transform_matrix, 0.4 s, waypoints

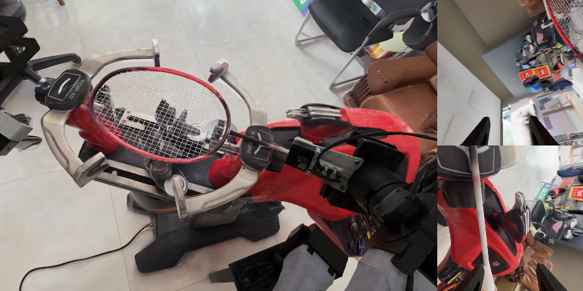R 136 -320 1124, 68 -34 -65, 52 -40 76, 59. L 356 87 1228, 25 -97 4, 44 8 -89, 46. Camera 47 -6 1479, 39 -30 -87, -34 -92 17
right matrix: 0.513 0.519 0.684 0.136 0.853 -0.397 -0.339 -0.320 0.096 0.757 -0.646 1.124; gripper: 0.059
left matrix: -0.859 0.444 0.255 0.356 -0.247 0.076 -0.966 0.087 -0.449 -0.893 0.045 1.228; gripper: 0.046

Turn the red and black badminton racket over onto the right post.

done
